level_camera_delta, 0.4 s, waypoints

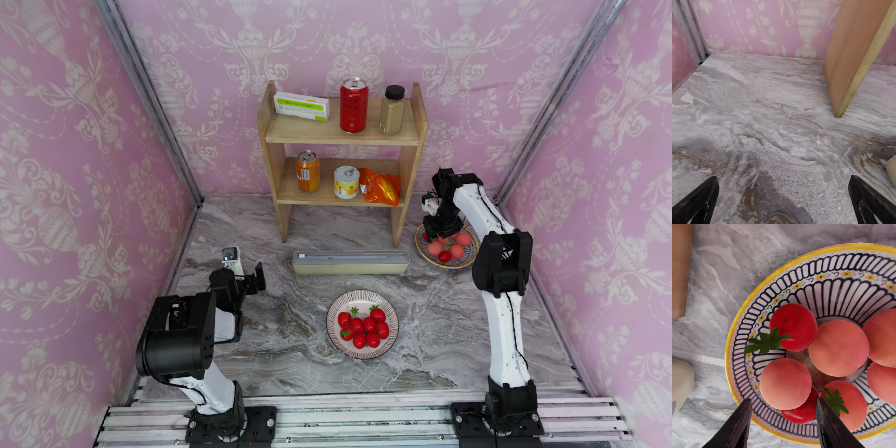R 322 804 630, 0 100 7, 96 -2 29, 48. L -270 804 515, -4 36 93, 100 -5 6, 94. Camera 885, 0 76 65, 100 0 0

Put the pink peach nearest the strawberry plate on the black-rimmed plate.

R505484488501508501501 L500500500
